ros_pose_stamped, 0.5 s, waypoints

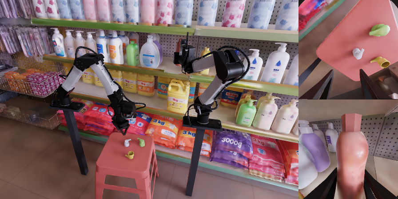R 333 -250 427, 96 28 0, 28 -96 0, 53. L -29 50 31, -1 -4 -100, -63 -78 3, 61. Camera -844 -299 774, 84 18 -51, 21 -98 0
right_pose: {position: {x: 0.3333, y: -0.2499, z: 0.4271}, orientation: {x: -0.700, y: -0.099, z: -0.700, w: 0.102}}
right_gripper: {position: 0.0530}
left_pose: {position: {x: -0.0293, y: 0.0496, z: 0.0314}, orientation: {x: 0.942, y: -0.334, z: 0.003, w: 0.019}}
left_gripper: {position: 0.0605}

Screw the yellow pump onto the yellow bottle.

right_pose: {position: {x: 0.3333, y: -0.2508, z: 0.4242}, orientation: {x: -0.702, y: -0.096, z: -0.699, w: 0.094}}
right_gripper: {position: 0.0123}
left_pose: {position: {x: -0.0497, y: 0.0151, z: 0.0075}, orientation: {x: 0.946, y: -0.324, z: -0.003, w: 0.004}}
left_gripper: {position: 0.0614}
